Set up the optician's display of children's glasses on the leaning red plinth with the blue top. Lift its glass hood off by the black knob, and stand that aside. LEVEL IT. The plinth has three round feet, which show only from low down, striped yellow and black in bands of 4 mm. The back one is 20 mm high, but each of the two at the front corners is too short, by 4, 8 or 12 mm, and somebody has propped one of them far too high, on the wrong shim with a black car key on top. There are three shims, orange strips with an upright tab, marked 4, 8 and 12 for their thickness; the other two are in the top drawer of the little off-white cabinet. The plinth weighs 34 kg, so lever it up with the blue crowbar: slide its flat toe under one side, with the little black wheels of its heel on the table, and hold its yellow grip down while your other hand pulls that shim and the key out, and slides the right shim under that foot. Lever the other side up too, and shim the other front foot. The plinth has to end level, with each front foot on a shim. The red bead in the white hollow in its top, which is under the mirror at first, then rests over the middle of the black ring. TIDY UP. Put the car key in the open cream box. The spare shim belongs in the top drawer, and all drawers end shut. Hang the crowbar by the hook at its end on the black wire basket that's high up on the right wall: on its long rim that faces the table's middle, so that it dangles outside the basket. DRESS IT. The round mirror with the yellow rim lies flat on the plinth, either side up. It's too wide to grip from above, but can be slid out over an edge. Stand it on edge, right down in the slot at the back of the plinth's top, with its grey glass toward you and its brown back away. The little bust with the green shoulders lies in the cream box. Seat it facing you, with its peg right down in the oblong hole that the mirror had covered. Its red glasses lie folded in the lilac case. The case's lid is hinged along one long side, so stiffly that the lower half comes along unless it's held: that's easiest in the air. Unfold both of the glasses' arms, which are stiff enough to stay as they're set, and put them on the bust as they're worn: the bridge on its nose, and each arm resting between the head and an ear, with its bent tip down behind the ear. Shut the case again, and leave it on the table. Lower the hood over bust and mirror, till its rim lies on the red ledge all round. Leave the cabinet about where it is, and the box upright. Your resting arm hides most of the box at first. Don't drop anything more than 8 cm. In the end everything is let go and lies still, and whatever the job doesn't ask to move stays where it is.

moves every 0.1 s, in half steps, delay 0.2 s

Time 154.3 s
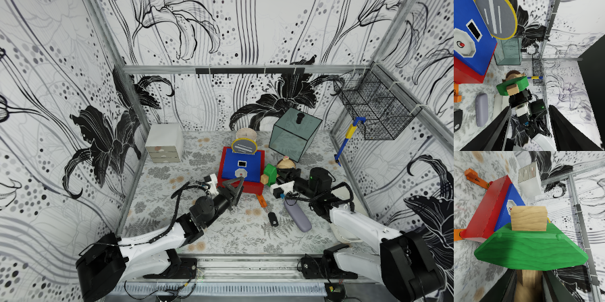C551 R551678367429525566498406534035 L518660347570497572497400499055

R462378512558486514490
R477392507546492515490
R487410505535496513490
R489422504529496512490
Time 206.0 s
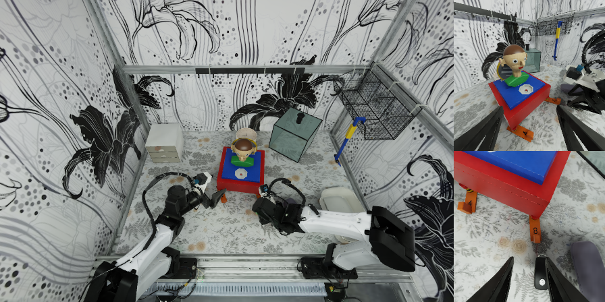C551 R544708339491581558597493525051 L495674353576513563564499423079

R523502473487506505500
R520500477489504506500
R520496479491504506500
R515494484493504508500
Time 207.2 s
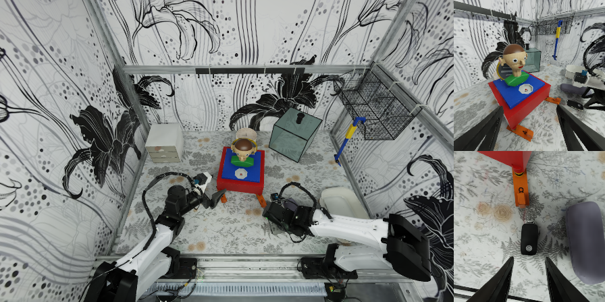C551 R555713327496592538597495522051 L495674353576513563564499423079

R494486509506502509500
R492486512506502509500
R492486512508502509500
R492486512508502509500
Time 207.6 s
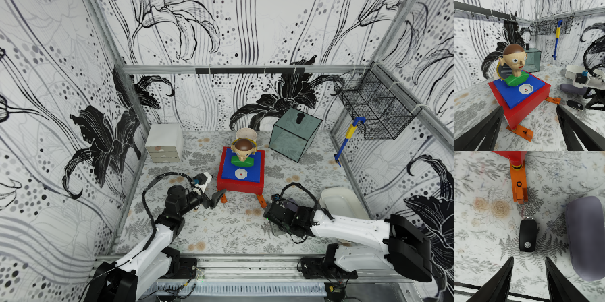C551 R556714325496593536597496522051 L495674353576513563564499423079

R492486510508502509500
R492490510506502507500
R494494509505502503500
R497498507
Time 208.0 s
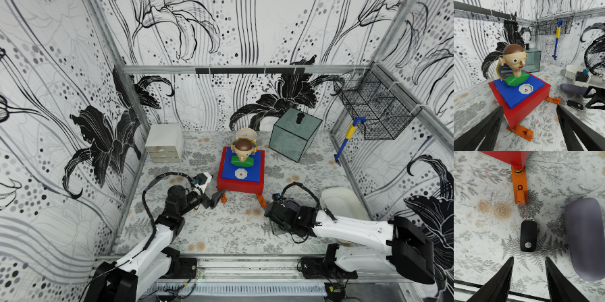C551 R555712326494593537598498521051 L495674353576513563564499423079

R499498504
hold
hold
hold
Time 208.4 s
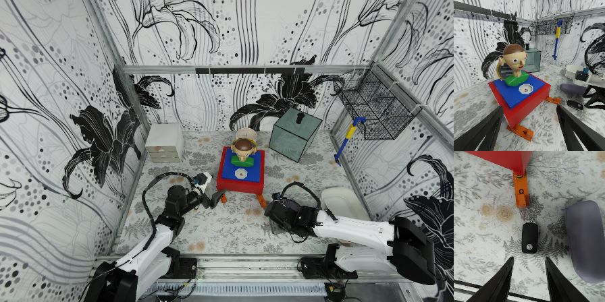C551 R555712327493592538598499521051 L495674353576513563564499423079

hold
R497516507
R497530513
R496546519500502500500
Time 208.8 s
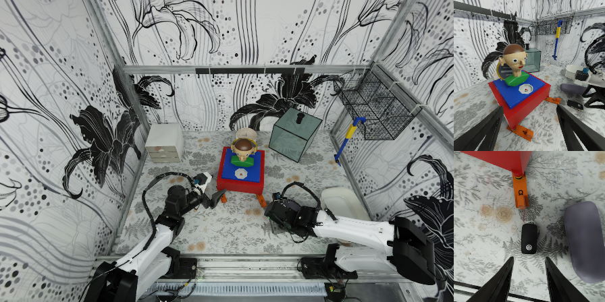C551 R555712327493592539598499520051 L495674353576513563564499423079

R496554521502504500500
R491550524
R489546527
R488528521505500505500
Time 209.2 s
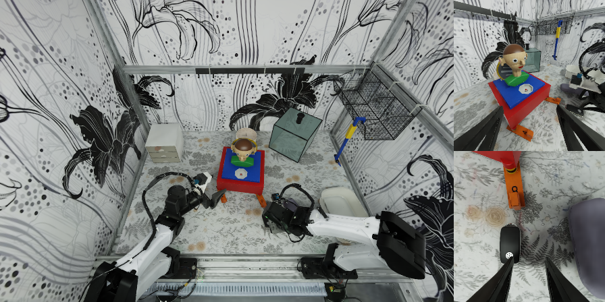C551 R555718329496592538598497518051 L495674353576513563564499423079

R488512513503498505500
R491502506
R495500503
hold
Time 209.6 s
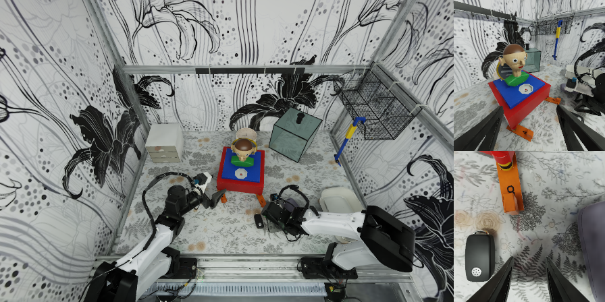C551 R554724332495592540599498516051 L495674353576513563564499423079

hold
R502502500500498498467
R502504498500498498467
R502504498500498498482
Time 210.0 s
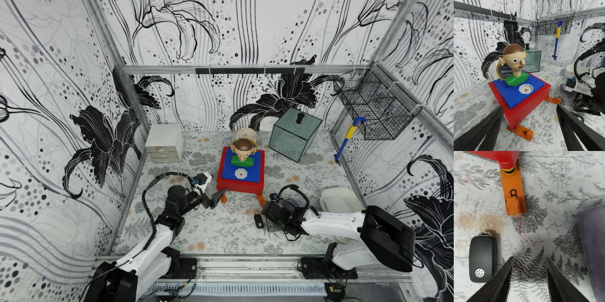C551 R554723332494591541599499516044 L495674353576513563564499423079

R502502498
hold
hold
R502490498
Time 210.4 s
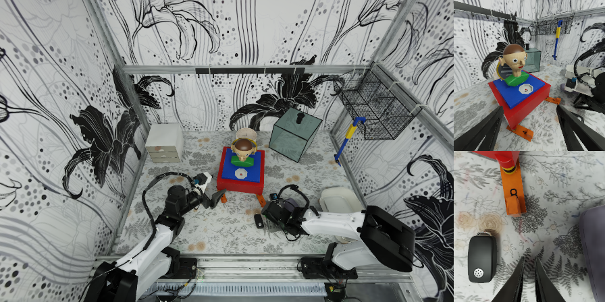C551 R554723332494591540599499517019 L495674353576513563564499423079

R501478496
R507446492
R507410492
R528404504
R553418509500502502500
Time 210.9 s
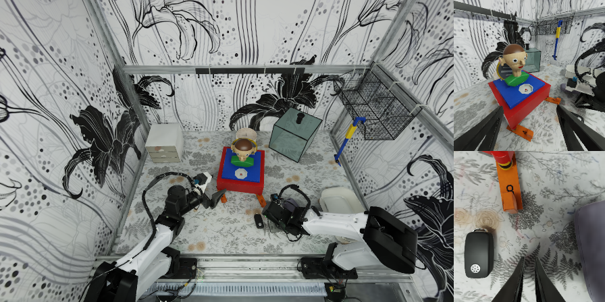C551 R556723331496592539598497517019 L495674353576513563564499423079

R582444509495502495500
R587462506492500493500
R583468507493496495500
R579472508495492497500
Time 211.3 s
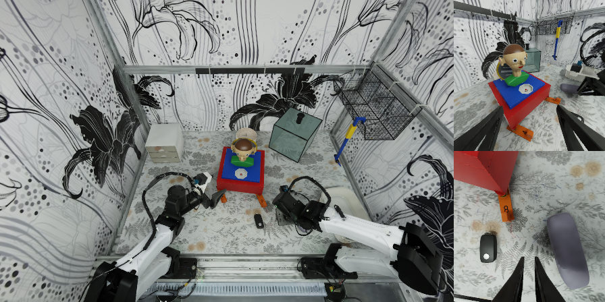C551 R563709335495590543599500513019 L495674353576513563564499423079

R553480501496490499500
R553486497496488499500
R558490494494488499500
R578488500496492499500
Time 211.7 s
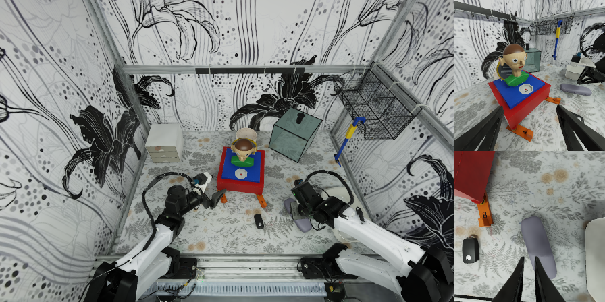C551 R576704338497590543600499509019 L495674353576513563564499423079

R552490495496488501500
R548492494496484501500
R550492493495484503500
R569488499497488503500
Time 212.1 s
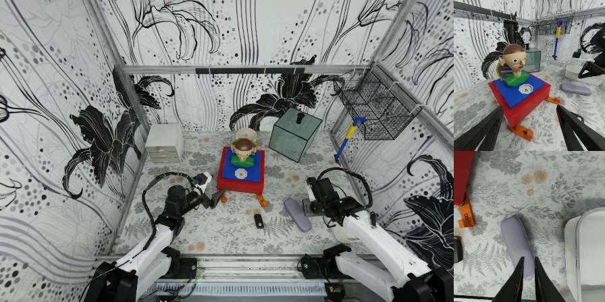C551 R588702339499591541600497508019 L495674353576513563564499423079

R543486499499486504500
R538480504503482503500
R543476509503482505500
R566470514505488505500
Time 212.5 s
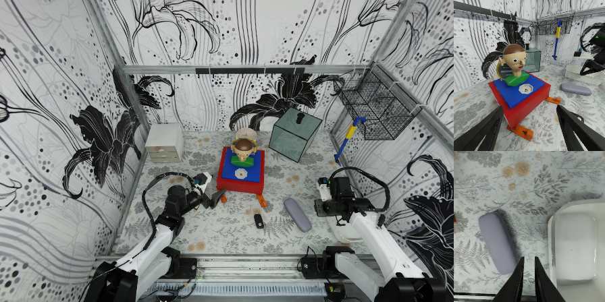C551 R600703338500593538600497507019 L495674353576513563564499423079

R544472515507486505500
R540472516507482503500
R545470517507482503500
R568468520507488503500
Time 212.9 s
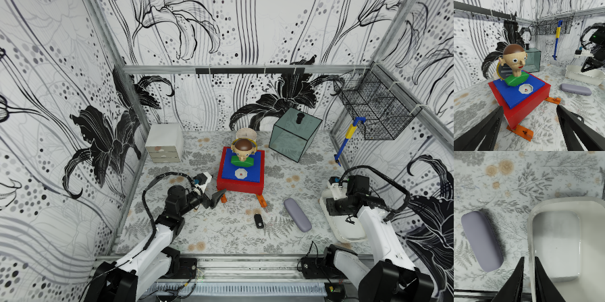C551 R611702339500593536600498506019 L495674353576513563564499423079

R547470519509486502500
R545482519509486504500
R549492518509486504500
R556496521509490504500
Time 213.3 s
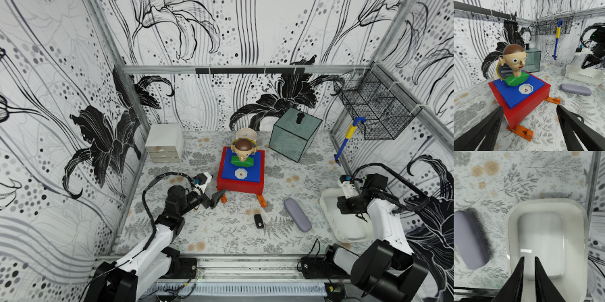C551 R622700340500593536600498507019 L495674353576513563564499423079

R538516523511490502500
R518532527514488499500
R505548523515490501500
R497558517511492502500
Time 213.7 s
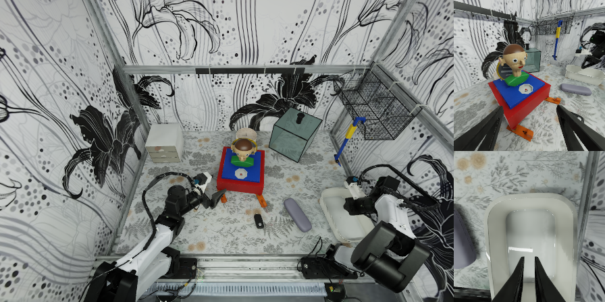C551 R631704340498594535600499509019 L495674353576513563564499423079

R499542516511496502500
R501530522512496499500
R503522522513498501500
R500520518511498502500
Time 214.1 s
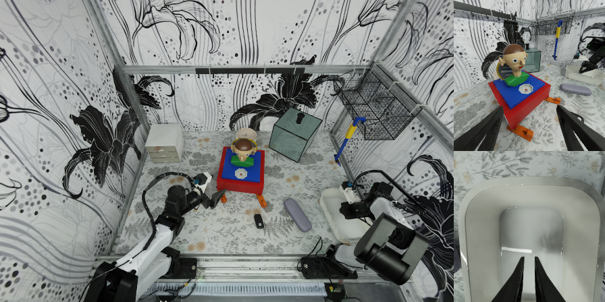C551 R630714340496594534599500512019 L495674353576513563564499423079

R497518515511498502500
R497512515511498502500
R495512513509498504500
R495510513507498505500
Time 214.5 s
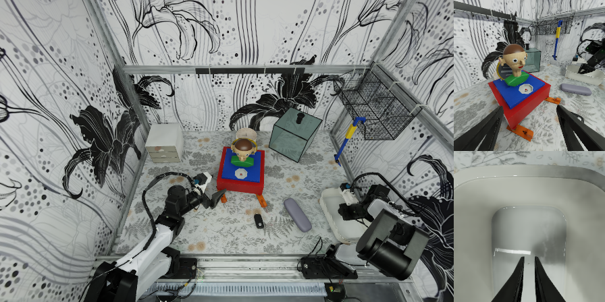C551 R631718341497593536599498512019 L495674353576513563564499423079

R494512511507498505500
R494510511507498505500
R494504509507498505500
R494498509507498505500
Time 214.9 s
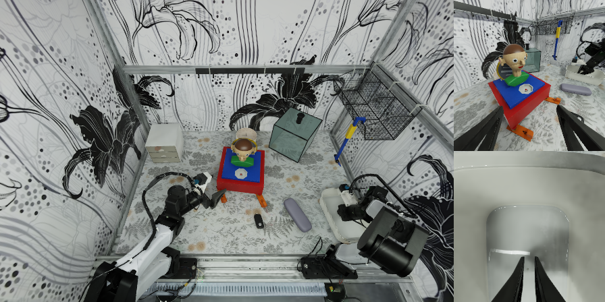C551 R631721341498593537599498512019 L495674353576513563564499423079

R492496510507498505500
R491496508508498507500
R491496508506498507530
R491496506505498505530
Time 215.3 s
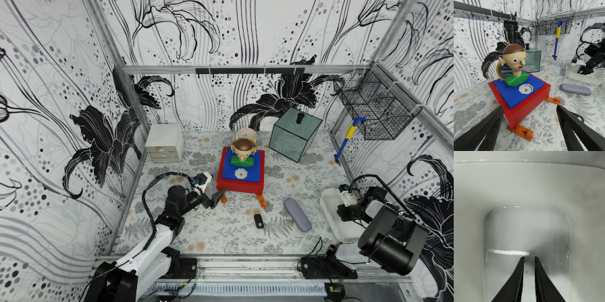C551 R632722341498593537599497512019 L495674353576513563564499423079

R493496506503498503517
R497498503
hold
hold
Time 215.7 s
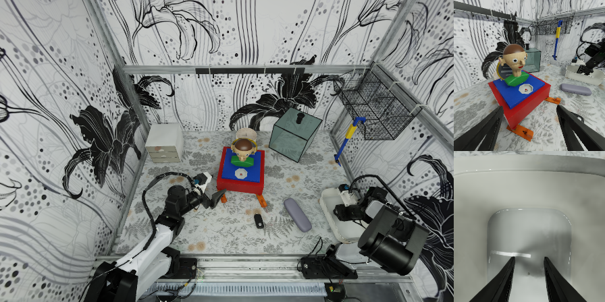C551 R631722342496592539599499513047 L495674353576513563564499423079

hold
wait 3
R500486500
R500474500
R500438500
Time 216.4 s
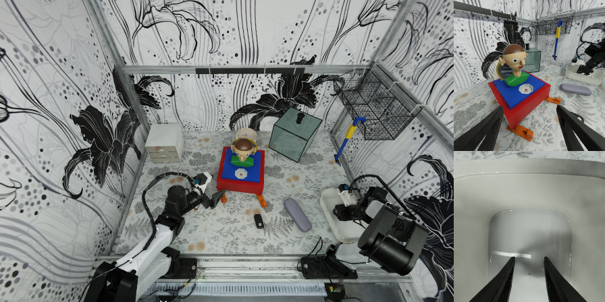C551 R630722342495592539599500513047 L495674353576513563564499423079

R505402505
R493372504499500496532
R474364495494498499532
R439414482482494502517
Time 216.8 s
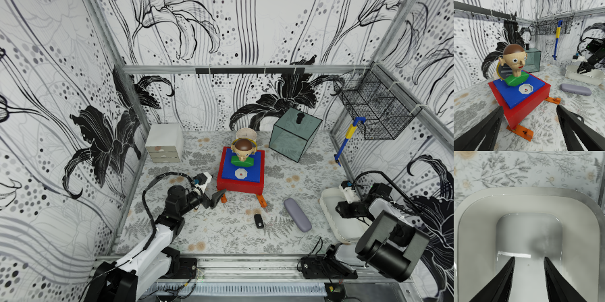C551 R631712343496591541599498513055 L495674353576513563564499423079

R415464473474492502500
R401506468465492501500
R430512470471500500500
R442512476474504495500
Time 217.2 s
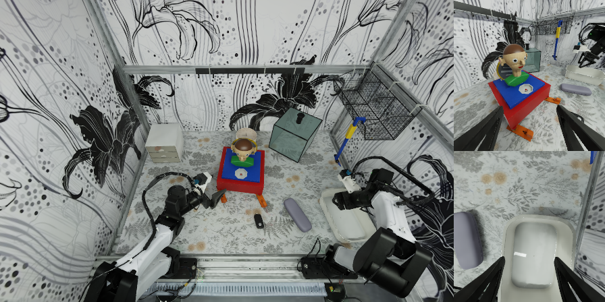C551 R622698345494592538597497522079 L495674353576513563564499423079

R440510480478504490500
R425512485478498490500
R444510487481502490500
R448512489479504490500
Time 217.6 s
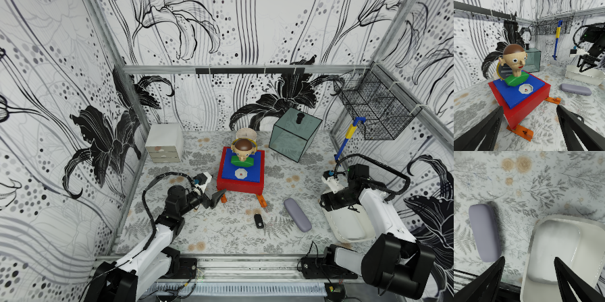C551 R611700343493596527596499528079 L495674353576513563564499423079

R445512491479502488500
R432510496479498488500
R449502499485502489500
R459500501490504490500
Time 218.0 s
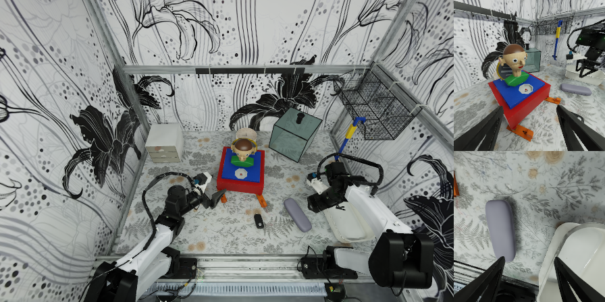C551 R597703341494599514593500537079 L495674353576513563564499423079

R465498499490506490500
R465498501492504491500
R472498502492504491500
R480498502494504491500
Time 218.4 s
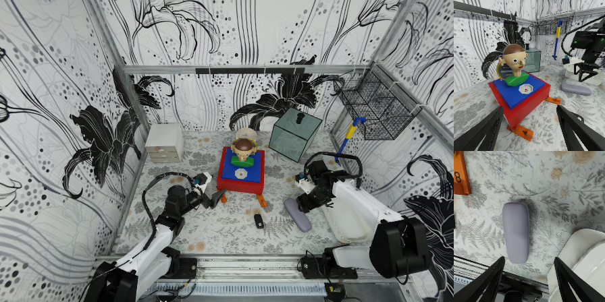C551 R588704341497600506591501541079 L495674353576513563564499423079

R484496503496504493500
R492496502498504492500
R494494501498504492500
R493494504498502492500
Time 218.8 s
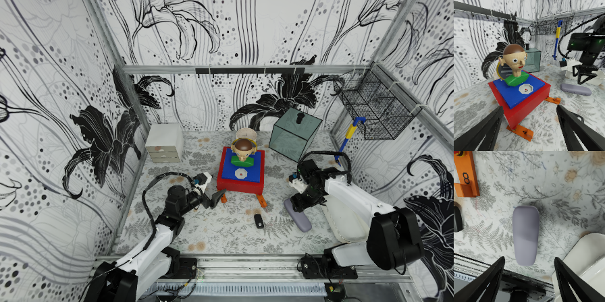C551 R583705341498600502591501542079 L495674353576513563564499423079

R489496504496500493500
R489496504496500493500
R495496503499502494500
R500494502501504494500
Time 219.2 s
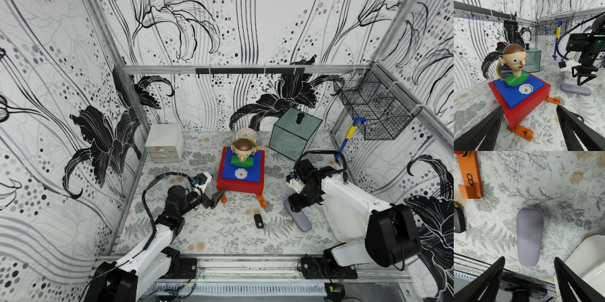C551 R580706341498600500590501543079 L495674353576513563564499423079

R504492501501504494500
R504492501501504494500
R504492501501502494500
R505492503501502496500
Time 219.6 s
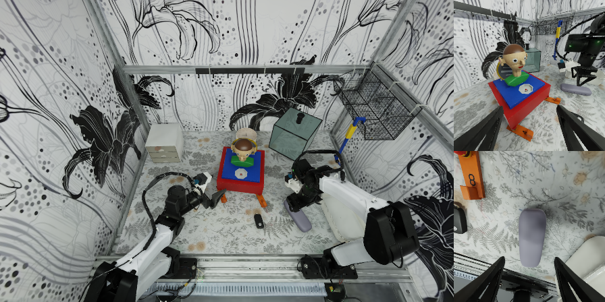C551 R579706341499600499590501543079 L495674353576513563564499423079

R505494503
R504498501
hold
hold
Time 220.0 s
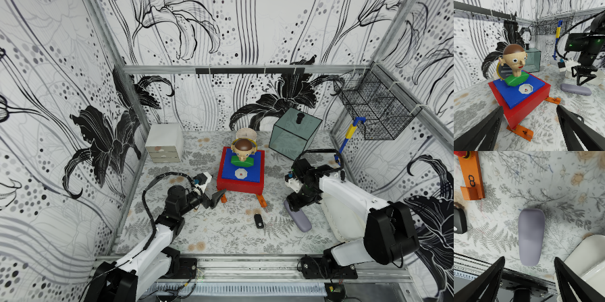C551 R580705341500600500591500542079 L495674353576513563564499423079

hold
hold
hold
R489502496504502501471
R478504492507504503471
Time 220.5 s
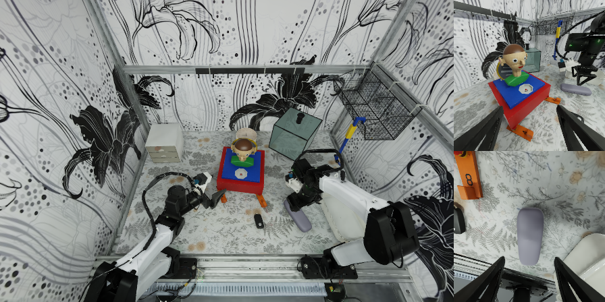C551 R580705341501600500591499542079 L495674353576513563564499423079

R451508482513508505484
R435512473520514506500
R441512474520516508500
R440512478524520509500
